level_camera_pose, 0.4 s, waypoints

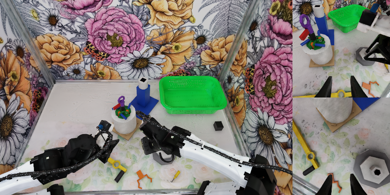R 10 725 352, -32 86 39, 91 16 39, 30. L -128 644 331, 54 49 69, 79 -2 -61, 30. Camera 876, 0 76 65, 100 0 0
R503681338468586539591516539030 L468661333554549569579498439030

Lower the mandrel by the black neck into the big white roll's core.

R518694326487594533597505523030 L468661333554549569579498439031
